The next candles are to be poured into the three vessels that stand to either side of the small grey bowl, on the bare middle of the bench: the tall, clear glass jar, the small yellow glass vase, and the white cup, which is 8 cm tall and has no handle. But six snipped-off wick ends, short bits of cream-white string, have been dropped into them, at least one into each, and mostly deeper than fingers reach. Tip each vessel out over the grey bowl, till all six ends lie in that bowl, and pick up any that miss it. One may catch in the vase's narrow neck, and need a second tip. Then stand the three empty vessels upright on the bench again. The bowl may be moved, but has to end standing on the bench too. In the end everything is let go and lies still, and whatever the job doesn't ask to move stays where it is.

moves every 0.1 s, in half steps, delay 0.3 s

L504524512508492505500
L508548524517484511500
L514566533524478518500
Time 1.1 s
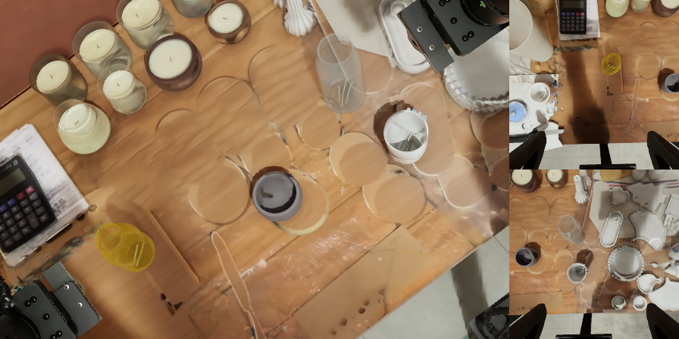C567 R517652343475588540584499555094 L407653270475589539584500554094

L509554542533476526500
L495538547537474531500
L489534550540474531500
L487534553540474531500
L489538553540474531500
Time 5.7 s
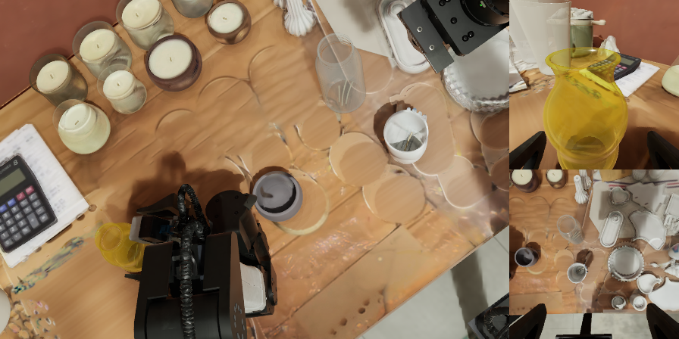C567 R517652343475588540584499555094 L403719304401510513513499599094

L486500496494498501460
L487502494493498500460
L489502495493498500460
L489502495493498500460
L489502495493498500460
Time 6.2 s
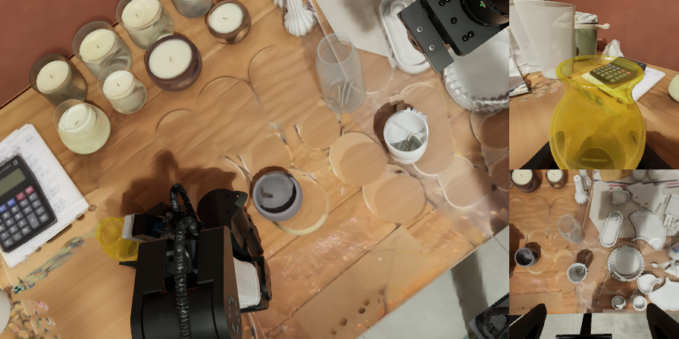C567 R517652343475588540584499555094 L400718304401507509509499600060

L496486495493498493490
L505470496494500487490
L532456495491504473490
L557446494491508463490
L578454491488512456490
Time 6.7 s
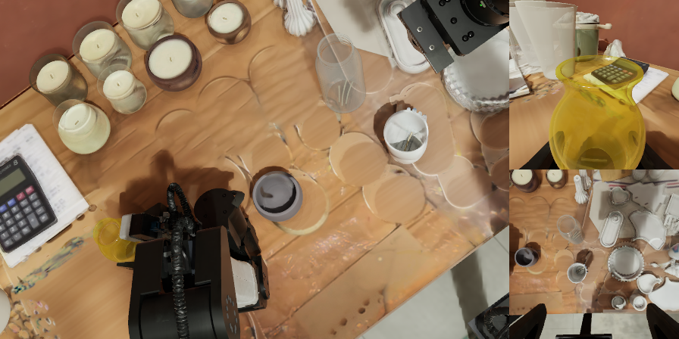C567 R517652343475588540584499555094 L399718304401508508508501600060

L601470485482518450490
L587486473480514458490
L592488462478512457490
L592486458477512459490
L572486463483508467490
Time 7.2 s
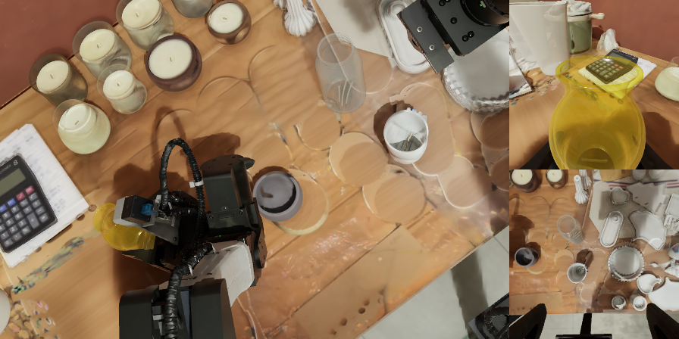C567 R517652343475588540584499555094 L407709306404526513514503599060

L575484463482510469490
L578482465482512469490
L572478470486510474490
L579476475489514473490
L575478473488512475490
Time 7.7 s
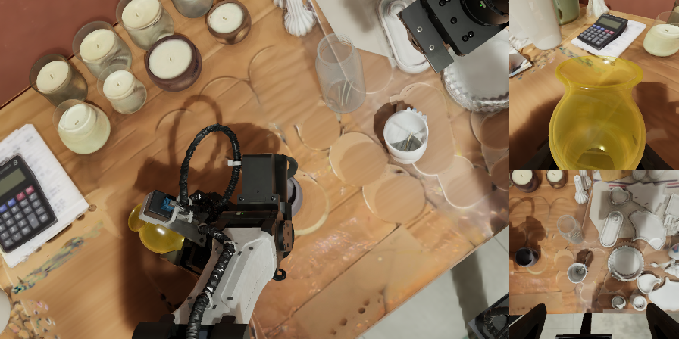C567 R517652343475588540584499555094 L422710303414548517524510596060

L574480472486512477490
L567478474489512481490
L552478475489510483490
L542476475492508487490
L534476477495506490490
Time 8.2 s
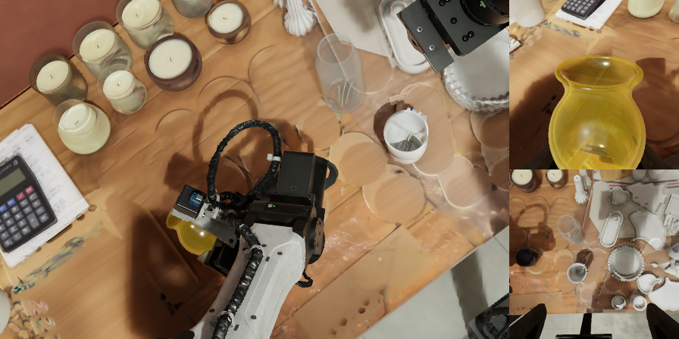C567 R517652343475588540584499555094 L437710302425563520536514592060

L530474479497504491490
L526472481498504492490
L524472482497504493490
L525472483499504494490
L525472483499504494490
